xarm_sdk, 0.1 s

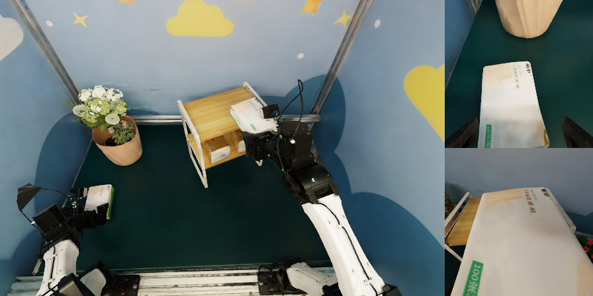R 343 -183 408, 89 30 -33, 32 -95 0, 77. L 255 405 86, 82 0 -57, 0 -100 1, 92. Camera -96 -52 893, 62 -4 -79, -3 -100 3
right.set_servo_cartesian([343.5, -183.0, 408.0, -179.9, -70.6, 18.6])
right.set_gripper_position(714)
left.set_servo_cartesian([255.1, 405.2, 86.5, 179.0, -55.1, 1.1])
left.set_gripper_position(850)

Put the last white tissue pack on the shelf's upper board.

right.set_servo_cartesian([379.0, -198.2, 417.4, -179.8, -69.1, 15.6])
right.set_gripper_position(512)
left.set_servo_cartesian([255.2, 405.1, 86.5, 178.9, -55.2, 1.1])
